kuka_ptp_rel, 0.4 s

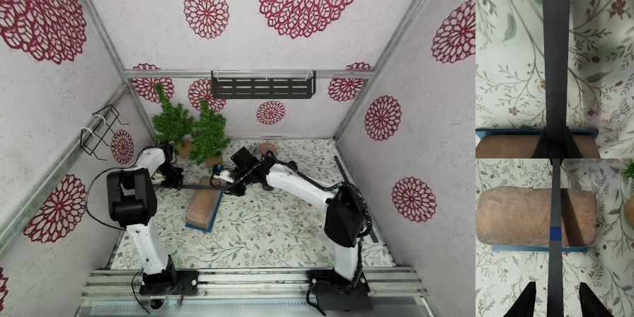R joints 45 117 99 -42 -18 -26, 318 98 146, 13 56 -82, 98 -22 1, 47. L joints 8 118 89 -65 6 -70, 371 337 62, -4 -12 -99, 97 -23 -1, 14. Camera -56 59 795, 63 0 -77, -1 -100 0

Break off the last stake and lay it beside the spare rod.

R: PTP_REL {A1 -0.17, A2 -0.04, A3 -0.10, A4 0.07, A5 -0.51, A6 0.16}
R: GRIP(1.9)
L: PTP_REL {A1 -0.24, A2 0.07, A3 0.00, A4 0.09, A5 -0.19, A6 0.00}
L: GRIP(0.0)
